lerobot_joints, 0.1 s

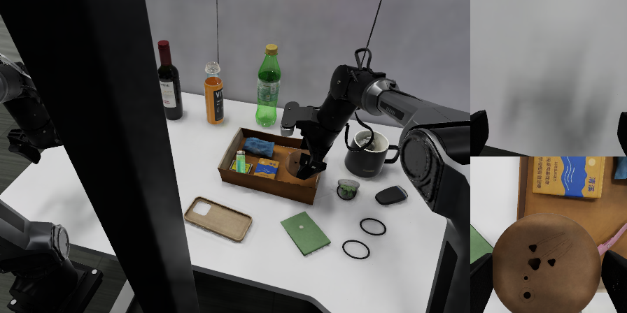R joints 25 116 -91 13 63 -74, 373 -85 116, 3 26 -96, 100 4 4, 79. L joints 28 74 -44 -2 53 17, 211 422 131, 15 8 -99, 23 -97 -4, 99. Camera -183 -91 653, 68 20 -70, 29 -96 0
{"right_j1.pos": 25.2, "right_j2.pos": 116.2, "right_j3.pos": -90.6, "right_j4.pos": 12.7, "right_j5.pos": 62.5, "right_j6.pos": -73.8, "right_grip.pos": 80, "left_j1.pos": 28.3, "left_j2.pos": 74.4, "left_j3.pos": -44.0, "left_j4.pos": -1.6, "left_j5.pos": 53.2, "left_j6.pos": 17.3, "left_grip.pos": 100}

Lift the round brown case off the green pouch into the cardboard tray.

{"right_j1.pos": 23.9, "right_j2.pos": 124.5, "right_j3.pos": -101.3, "right_j4.pos": 15.2, "right_j5.pos": 65.8, "right_j6.pos": -85.1, "right_grip.pos": 70, "left_j1.pos": 28.3, "left_j2.pos": 74.4, "left_j3.pos": -44.0, "left_j4.pos": -1.6, "left_j5.pos": 53.2, "left_j6.pos": 17.3, "left_grip.pos": 100}
